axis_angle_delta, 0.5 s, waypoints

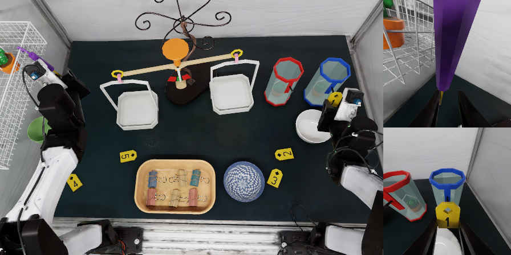R 396 -375 135, 95 -11 -30, -12 -99 -1, 35. L 426 410 274, 90 41 -17, 44 -87 23, 30. Camera 9 0 876, 39 7 -92, 2 -100 -7

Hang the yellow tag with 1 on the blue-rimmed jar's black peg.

right position: 0.6 0.0 -0.7; rotation: 0.17 0.68 -0.71 1.0; gripper: 2.8
left position: -1.9 -0.9 5.2; rotation: 0.15 -0.99 -0.02 9.3; gripper: 3.0
